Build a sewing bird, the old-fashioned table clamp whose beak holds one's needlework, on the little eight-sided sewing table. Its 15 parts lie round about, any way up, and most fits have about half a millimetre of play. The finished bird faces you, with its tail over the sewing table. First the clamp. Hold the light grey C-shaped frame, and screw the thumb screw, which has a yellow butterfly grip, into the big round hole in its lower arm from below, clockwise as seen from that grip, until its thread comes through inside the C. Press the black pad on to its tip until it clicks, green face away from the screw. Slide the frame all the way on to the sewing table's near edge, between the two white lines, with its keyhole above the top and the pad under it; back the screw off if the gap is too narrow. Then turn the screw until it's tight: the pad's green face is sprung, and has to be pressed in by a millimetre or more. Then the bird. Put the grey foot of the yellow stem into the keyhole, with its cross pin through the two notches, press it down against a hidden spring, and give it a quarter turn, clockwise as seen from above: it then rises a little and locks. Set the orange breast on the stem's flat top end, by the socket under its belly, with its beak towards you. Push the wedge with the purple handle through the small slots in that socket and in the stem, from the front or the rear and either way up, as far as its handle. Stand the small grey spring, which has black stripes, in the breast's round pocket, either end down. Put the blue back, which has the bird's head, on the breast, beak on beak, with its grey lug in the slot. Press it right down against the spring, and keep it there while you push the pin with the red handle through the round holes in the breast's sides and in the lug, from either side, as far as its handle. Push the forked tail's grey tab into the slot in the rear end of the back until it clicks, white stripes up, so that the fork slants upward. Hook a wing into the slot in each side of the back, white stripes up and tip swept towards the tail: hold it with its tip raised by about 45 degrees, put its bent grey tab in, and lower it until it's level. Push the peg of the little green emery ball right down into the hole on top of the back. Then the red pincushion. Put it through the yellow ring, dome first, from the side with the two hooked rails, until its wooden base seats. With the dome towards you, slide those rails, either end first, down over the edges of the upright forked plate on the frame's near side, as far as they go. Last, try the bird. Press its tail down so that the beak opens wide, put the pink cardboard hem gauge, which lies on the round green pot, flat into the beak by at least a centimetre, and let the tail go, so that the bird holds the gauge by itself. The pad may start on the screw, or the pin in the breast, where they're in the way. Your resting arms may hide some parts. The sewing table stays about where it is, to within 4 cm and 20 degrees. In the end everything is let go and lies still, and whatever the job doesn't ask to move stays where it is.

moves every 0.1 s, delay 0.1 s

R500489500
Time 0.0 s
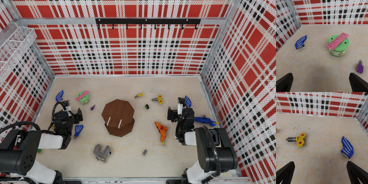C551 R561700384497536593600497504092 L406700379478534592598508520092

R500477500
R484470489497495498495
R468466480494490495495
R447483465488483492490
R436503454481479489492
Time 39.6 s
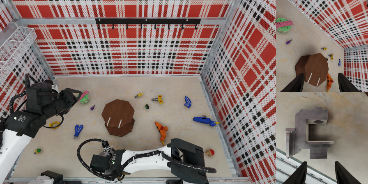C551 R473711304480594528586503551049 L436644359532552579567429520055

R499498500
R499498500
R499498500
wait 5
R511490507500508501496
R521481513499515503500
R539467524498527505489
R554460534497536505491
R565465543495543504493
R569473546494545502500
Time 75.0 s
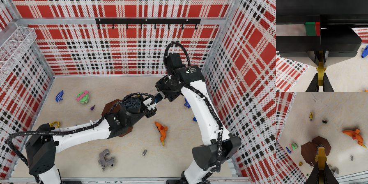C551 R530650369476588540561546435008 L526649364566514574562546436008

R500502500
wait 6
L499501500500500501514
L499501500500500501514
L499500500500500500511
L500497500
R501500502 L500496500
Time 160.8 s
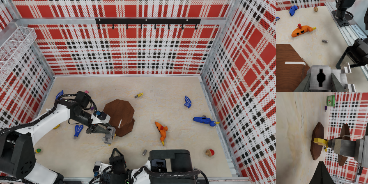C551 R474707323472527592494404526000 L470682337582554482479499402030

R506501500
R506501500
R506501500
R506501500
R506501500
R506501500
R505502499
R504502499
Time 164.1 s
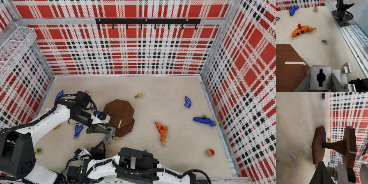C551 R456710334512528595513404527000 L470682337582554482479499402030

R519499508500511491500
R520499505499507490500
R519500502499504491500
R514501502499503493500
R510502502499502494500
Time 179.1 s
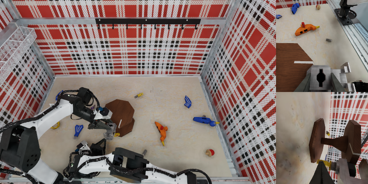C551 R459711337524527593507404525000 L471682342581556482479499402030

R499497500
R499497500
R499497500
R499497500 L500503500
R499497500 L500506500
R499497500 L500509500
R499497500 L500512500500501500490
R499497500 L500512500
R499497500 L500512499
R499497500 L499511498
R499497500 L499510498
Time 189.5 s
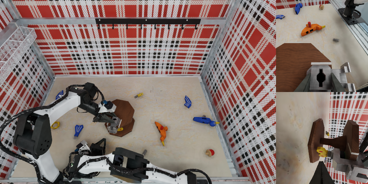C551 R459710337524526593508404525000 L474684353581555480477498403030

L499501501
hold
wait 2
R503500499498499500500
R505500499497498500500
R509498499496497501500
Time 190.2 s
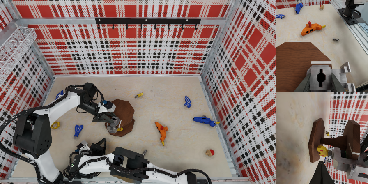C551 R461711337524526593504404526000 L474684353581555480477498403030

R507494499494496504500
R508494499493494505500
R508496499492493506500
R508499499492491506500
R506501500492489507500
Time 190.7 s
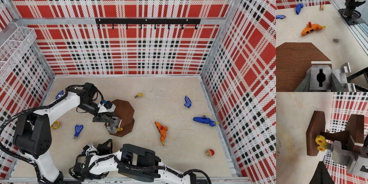C551 R469709336518532593501405532000 L474684353582554480477498403030

R506501501493487507500
R504500502494486507500
R502498502496485508500
R500497502498484508500
R499495502500483508500
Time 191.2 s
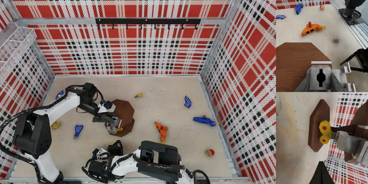C551 R480710334503537593494407537000 L474684353582554480477498403030

R498493503502483509500
R495491505503483509500
R493490507505484510500
R485491515504487510500
R480492522504490510500
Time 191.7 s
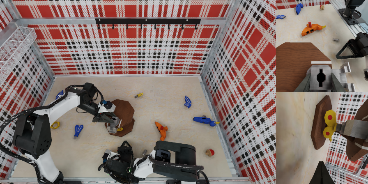C551 R488712335488535593487407534000 L474684353582554480477498403030

R476491523503493510500
R478497519502494508500
R482501510500494506500
R485500506500495505500
R486499503500496505500
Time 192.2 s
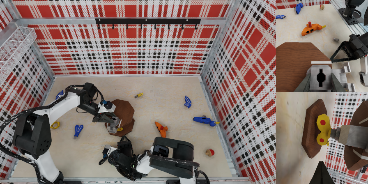C551 R484710342483532593491405531000 L474684353581555480477499403030

R488500503500497505500
R489500503500497505500
R489500502499497505500
R490501502499497504500
R491501502499498504500
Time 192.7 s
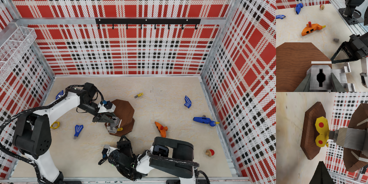C551 R484710342482532593491405531000 L474684353581555480477499403030

R491501503499498504500
R491501503499498504500
R491501503499498504500
R491501503499498504500
R491501503499498504500
R491500502500498504500
R492498501500499504500
R494497501501499503500
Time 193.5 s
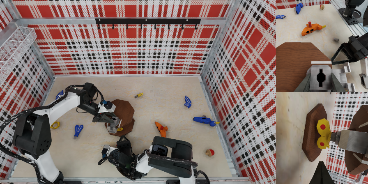C551 R482711342481533593492405532000 L474684353581555480477499403030

R495497501
R496497501
R497498500
R497498500
R497498500
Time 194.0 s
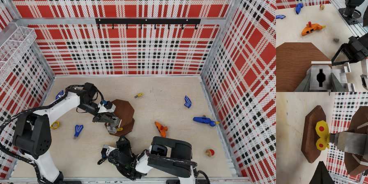C551 R482710342480532593493405531000 L474684353581555480477499403030

R497498500
R497498500
R497498500
R497498500
R498499500
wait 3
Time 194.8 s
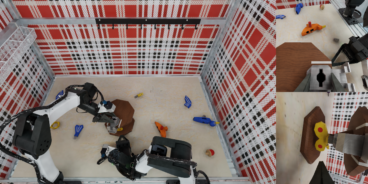C551 R481710342480531593494405531000 L474684353581555480477499403030

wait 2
R499501503
R499502505
R498502507
R498501508
R498501509
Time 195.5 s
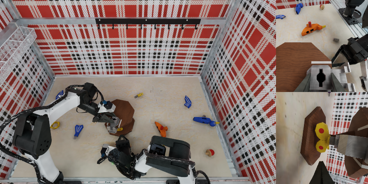C551 R481711344480532593493405531000 L474684353581555480477499403030

R498501508
R498501509
R498501509
R498501508
R498501508
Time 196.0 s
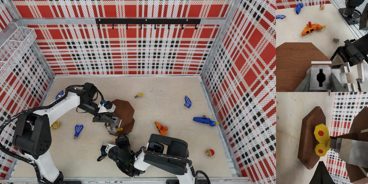C551 R480711347480531593493405531000 L474684353581555480477499403030

R498502508
R498501508
R498501509500499501500
R498501509500498501500
R499501508500497501500
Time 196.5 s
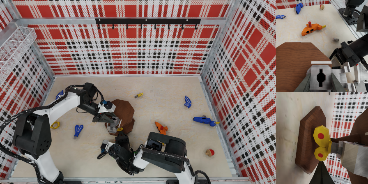C551 R480712350479532593493405531000 L474684353581555480477499403030

R499500508500494500500
R499499508500491500500
R501501507500491500500
R502502506500489499500
R499501506500487500500
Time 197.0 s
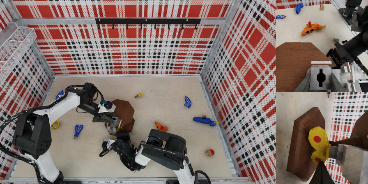C551 R480712353472531591491405530000 L474684353581555480477499403030

R499501505500487500500
R497500504500486500500
R495500503501484500500
R495501503501485500500
R494501502501484500500
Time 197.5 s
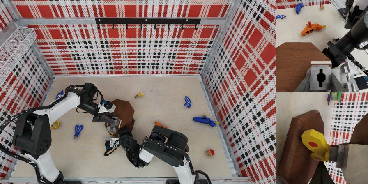C551 R479712357459531586487405528000 L474684353581555480477499403030

R493501501500483500500
R493501500500484500500
R495501498500488500500
R496502495500492500500
R498503494499495500500
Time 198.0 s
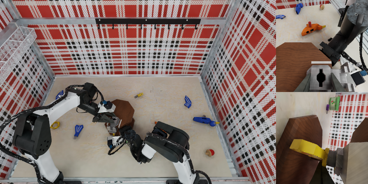C551 R477712359448530580484405526000 L474684353581555480477499403030

R500503495499497500500
R501504496
R502504496
R502503496
R502503496
R502503496
R502504496
R502503496
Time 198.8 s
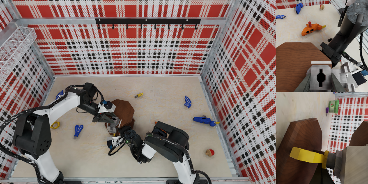C551 R477712358446530579484405525000 L474684353581555480477499403030

R502503497
R502502498
R502502498
R503502498
R502502498
R502502498
R503502498
R503502498
R502502498
R502502498
R503502498
R503502498
R503502498
R502502498
R507500492499502499500
R511498485498505499500
R516494479499505500500
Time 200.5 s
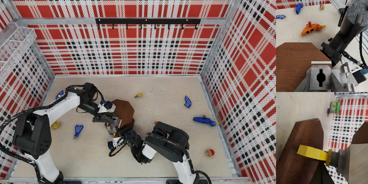C551 R478714356447533578481405527000 L474684353581555480477499403030

R517485475500504502500
R518483477500506503500
R517483478500509503500
R509489483500516502500
R505496488499523501500
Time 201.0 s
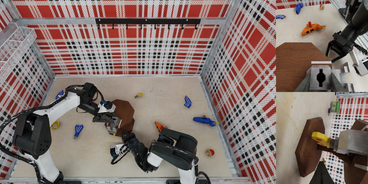C551 R482710346450532580483405527000 L474684353581555480477499403030

R502500492498529500500
R500499494499533501500
R501503494499535499500
R504509493498536496500
R504510495499536494500
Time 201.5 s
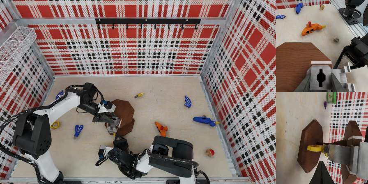C551 R474708341474532591497406533000 L474684353581555480477499403030

R504508496500535494500
R504507497501534492500
R508505497501532491500
R513502497502526490500
R513498499502522490500
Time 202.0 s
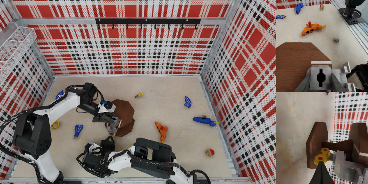C551 R465711341506537593510407536000 L474684353581555480477499403030

R513494500503518490500
R515492501504514490500
R517490501504511490500
R514490502504509490500
R509489503503507491500
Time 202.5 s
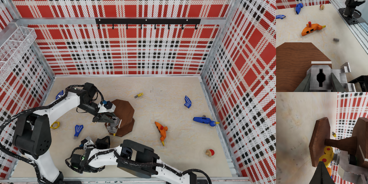C551 R463712342523538590515407535000 L474684353581555480477499403030

R507489504503506492500
R508490504503506491500
R510491504503504491500
R513493502502503491500
R514492501502502491500
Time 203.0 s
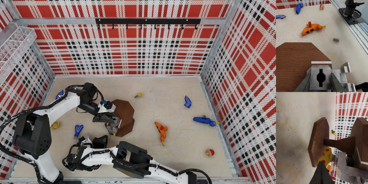C551 R461711343528536589516407533000 L474684353581555480477499403030

R512493502502501492500
R510493502502501493500
R509494502502500493500
R509494502502500493500
R509494502502500493500
R509494502502500493500
R509494502502500493500
R509494502502500493500
R509494502502500493500
R508494502502500493500
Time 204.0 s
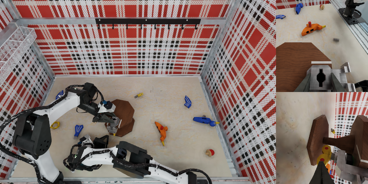C551 R462711343529536589515407533000 L474684353581555480477499403030

R507494502502500494500
R505496501501500496500
R503497501501500497500
R502498501
R502498501
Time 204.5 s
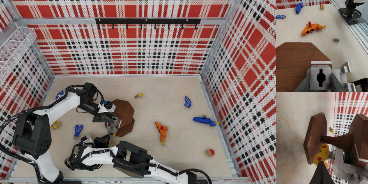C551 R464710343531534589512406532000 L474684353581555480477499403030

R502498501
R501498501
R501498500
R501498500
R501498500
R501498501
hold
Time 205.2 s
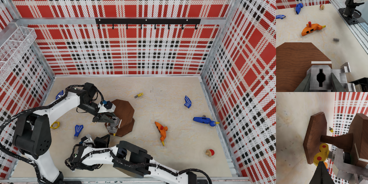C551 R464710343531534589512406532000 L474684353581555480477499403030

hold
hold
hold
hold
hold
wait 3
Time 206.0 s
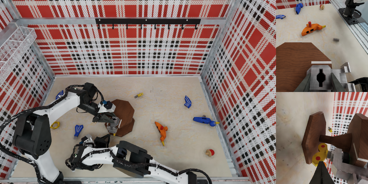C551 R464710343531533589510406532000 L474684353581555480477499403030

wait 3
R500501502
R501502505
R501503507
R502504508
R502504508
R502504506
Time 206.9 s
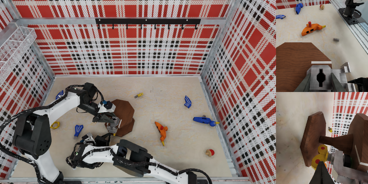C551 R465711346532533589510406531000 L474684353581555480477499403030

R501501507501498501500
R500499507
R500497507
R497491508501499504500
R497489509501499505500
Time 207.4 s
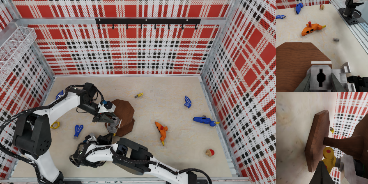C551 R467715348533532589507405532000 L474684353581555480477499403030

R498488508501499505500
R500488505501499504500
R500486502501498505500
R500484498501497505500
R501484496501496505500
